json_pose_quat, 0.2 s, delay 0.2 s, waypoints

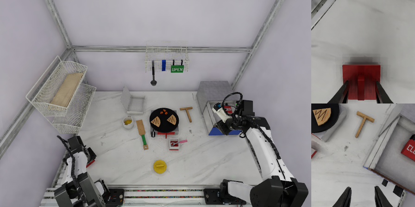R 310 -300 207, 52 17 -84, 52 -84 15, 37. L 179 434 32, 24 24 -94, 71 -71 0, 37. Camera -126 54 890, 65 -1 -76, 0 -100 1
{"right": {"position": [0.310, -0.300, 0.207], "rotation": [0.004, -0.916, -0.281, -0.287], "gripper": 0.037}, "left": {"position": [0.179, 0.434, 0.032], "rotation": [0.064, -0.910, -0.377, -0.161], "gripper": 0.037}}

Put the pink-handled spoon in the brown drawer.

{"right": {"position": [0.291, -0.242, 0.202], "rotation": [-0.009, -0.886, -0.430, -0.171], "gripper": 0.038}, "left": {"rotation": [0.062, -0.908, -0.381, -0.161], "gripper": 0.036}}
